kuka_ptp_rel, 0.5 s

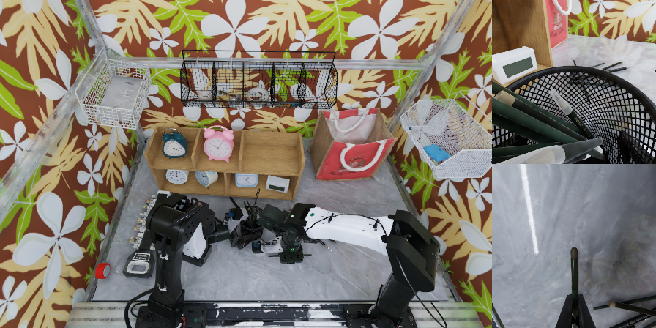R joints 57 102 69 -57 1 -35, 174 -42 49, 1 0 -100, 100 4 1, 5. L joints -20 117 20 81 48 12, 282 66 47, 34 -92 -19, -94 -35 1, 83. Camera -124 97 872, 64 -1 -77, 0 -100 1

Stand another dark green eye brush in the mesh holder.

R: PTP_REL {A1 0.05, A2 -0.26, A3 1.40, A4 -1.78, A5 0.00, A6 0.05}
R: GRIP(0.0)
L: GRIP(77.5)
